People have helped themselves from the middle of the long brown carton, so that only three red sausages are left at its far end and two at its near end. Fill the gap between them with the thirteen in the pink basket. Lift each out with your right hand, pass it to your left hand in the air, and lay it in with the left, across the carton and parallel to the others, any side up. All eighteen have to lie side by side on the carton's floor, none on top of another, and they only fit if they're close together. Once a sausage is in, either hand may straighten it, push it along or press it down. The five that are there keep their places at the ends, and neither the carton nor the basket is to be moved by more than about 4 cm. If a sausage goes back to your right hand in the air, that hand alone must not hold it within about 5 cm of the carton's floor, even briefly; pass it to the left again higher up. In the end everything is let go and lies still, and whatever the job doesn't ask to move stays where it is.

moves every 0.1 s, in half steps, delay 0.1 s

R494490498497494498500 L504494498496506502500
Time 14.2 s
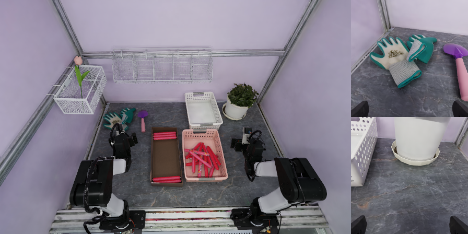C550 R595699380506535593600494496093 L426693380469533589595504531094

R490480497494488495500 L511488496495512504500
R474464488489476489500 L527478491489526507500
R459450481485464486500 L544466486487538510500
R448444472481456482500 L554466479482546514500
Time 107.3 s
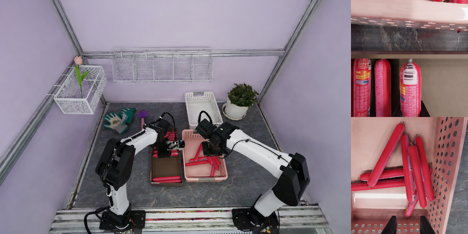C550 R544687346504598520600496500028 L493711353532595499508496400016

R452526526487552536500 L496522518
R453526527486552537500 L496520525
R452526529486552537500 L495518529
R453524532486552537500 L495518536
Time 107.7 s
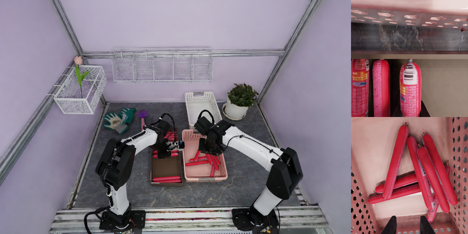C550 R538692350494599514596509474028 L492712354532595499508497400016

R452540536490544533500 L497514533
R452556539491538528500 L498512526
R458574531494526521500 L498512516
R468590521496516515500 L498514516
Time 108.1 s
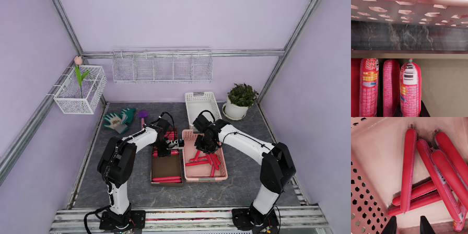C550 R533699356487598513590517460028 L492712356532595500508498400016

R479590511497510510500 L498514516
R485578503498508509500 L498514516502502504514
R488568499500506510500 L497512510500500503508
R494546495500506510500 L497508508502500501505
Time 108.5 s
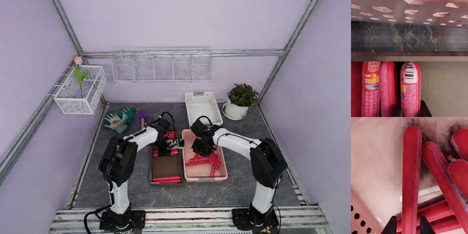C550 R532712356486598513588518457028 L492714357531595500507497400026

R498530493498504509500 L498504506
R496516495497504508500 L501496506
R498512493496504505500 L502490504
R499512492496504505500 L500478503
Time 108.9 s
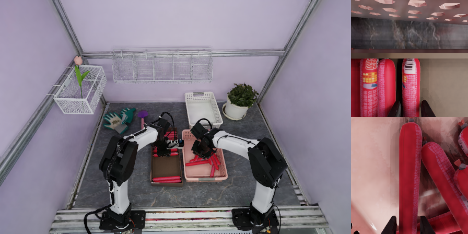C550 R532713357485598514588520457028 L492713358531595501507498400025

R500512490495504504500 L500468500
R502512491495504504500 L501460493497498500500
R502512491495504504500 L503452487494494498500
R502510491495502504482 L512448481489488494500
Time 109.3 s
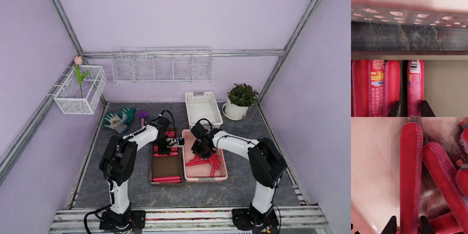C550 R531714356484598514588521456028 L492710359531595501507498400025

R501508493496502502482 L523444477485484491500
R499506494496500502490 L532438475481480488500
R501504496497500500495 L539434472479478484500
R502498497498500499495 L543438468475476483500
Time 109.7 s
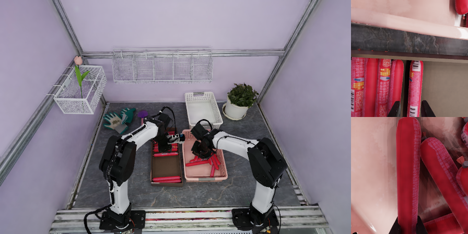C550 R531714356483598513587521456016 L494704360533594499516493402025

R504492495498500499495 L545442464474476482500
R508470493502504504505 L544442466474476482507
R510448490507506508500 L544444466472476483507
R513418490512510514500 L543448468472478483505
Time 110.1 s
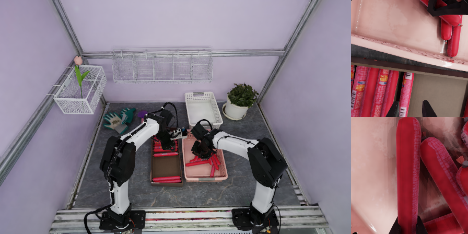C550 R532713354482598513586522454016 L500696359540591495527483405031

R514392495518512519500 L543450468472478483500
R509402505519512518500 L535466469474484488500
R509404505518512516500 L532470469474484488500
R510408500516512515500 L531472471476486489500
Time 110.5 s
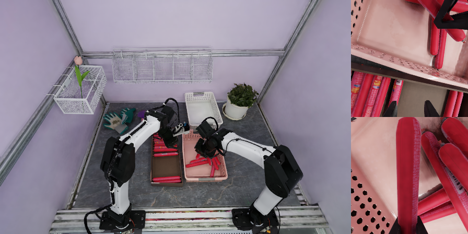C550 R533701354475594521582532452016 L504690358545589493533475409032

R512408497516512512500 L531474473476486489500
R497412485519514518500 L537468473474484488500
R481422475524516521500 L541462474473482486500
R463436479527518521500 L542458472471480485500
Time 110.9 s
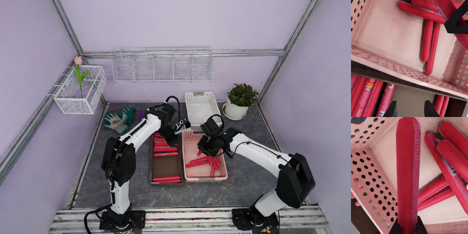C550 R533691351469591528576541449016 L507686357550586490539467414032

R443440489530520523500 L545456472469478484500
R439438510533522526500 L552446469469478484500
R446436521535524527500 L559438467468478485500
R466440524531522522500 L549450470474484488500
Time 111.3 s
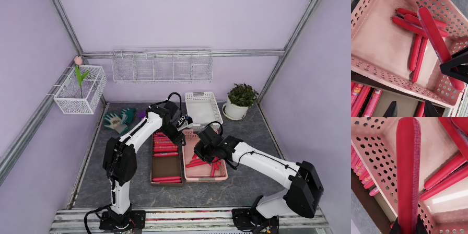C550 R524687346464585538568552448016 L515677356557581488546457422032

R472436523532522525500 L549460470474484488500
R474436520533522526500 L546472470471482488500
R478442518530516521500 L538478474475486490500
R480450510530516523500 L539484482476486489500
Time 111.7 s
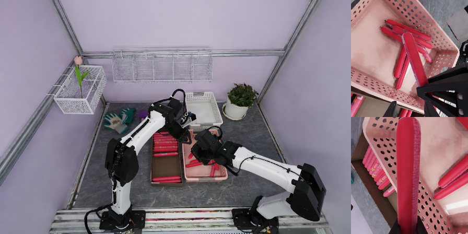C550 R521685346461580546561560448016 L519674354561578486550449430032

R483458502532518525500 L536494493479486488500
R488464496530518523500 L534498496481486488500
R483456502533518526500 L529502492481486485500
R482446514533520529500 L524506486481486485500
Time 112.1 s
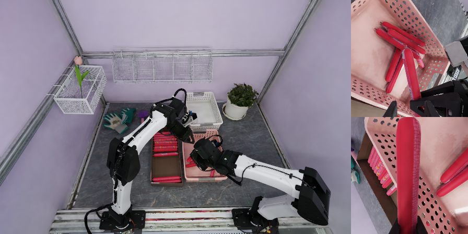C550 R520687343459574553555566449016 L522674355564575486553443437032

R483446515532518527500 L519510482483488486500
R486448515527516524500 L515500481487490487500
R487450513526514522500 L515486484493494487500
R488454509524514518500 L512480481495494486500
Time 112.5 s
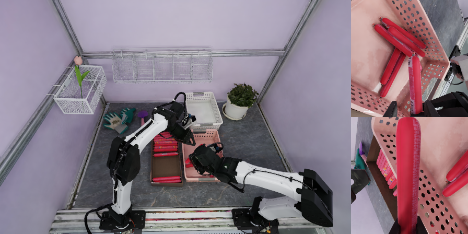C550 R519687342458568560548573451016 L523679354566573483556437446032

R489456507522512517500 L509476482498496486500
R493454509519510515500 L509474482500498487500
R496452515517508514500 L509470485501500488500
R498452516516506512500 L509470485500502490500
